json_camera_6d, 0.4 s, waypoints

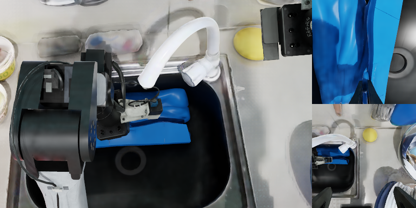R 208 -99 622, -3 -3 100, 100 -8 3, 92. L -81 47 983, 22 29 93, 15 93 -33, 9. Camera 971, 0 -45 -89
{"right": {"position": [0.208, -0.099, 0.622], "rotation": [-0.081, -0.996, -0.035, 0.996, -0.082, 0.026], "gripper": 0.092}, "left": {"position": [-0.081, 0.047, 0.983], "rotation": [0.965, -0.209, -0.161, 0.147, 0.933, -0.329], "gripper": 0.009}}

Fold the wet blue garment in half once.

{"right": {"position": [0.208, -0.099, 0.622], "rotation": [-0.081, -0.996, -0.036, 0.996, -0.082, 0.026], "gripper": 0.092}, "left": {"position": [-0.079, 0.054, 0.956], "rotation": [0.966, -0.208, -0.156, 0.128, 0.903, -0.409], "gripper": 0.000}}
